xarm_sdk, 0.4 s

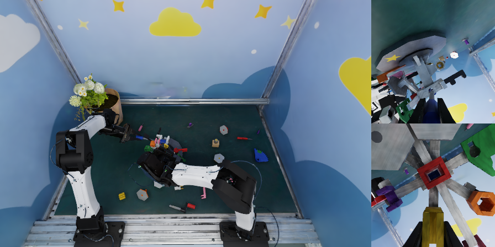R 324 39 175, 94 -3 -34, 21 84 50, 22. L 416 188 116, 5 -84 -53, 89 -20 41, 17. Camera -122 -54 889, 63 0 -77, 0 -100 0
right.set_servo_cartesian([323.6, 38.8, 175.0, 124.6, 52.7, 117.2])
right.set_gripper_position(201)
left.set_servo_cartesian([416.0, 187.9, 115.5, 142.2, 47.6, 47.3])
left.set_gripper_position(151)

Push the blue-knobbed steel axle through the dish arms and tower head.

right.set_servo_cartesian([324.3, 38.8, 179.0, 124.1, 52.8, 116.7])
right.set_gripper_position(0)
left.set_servo_cartesian([415.4, 184.1, 114.2, 142.4, 47.9, 47.8])
left.set_gripper_position(0)
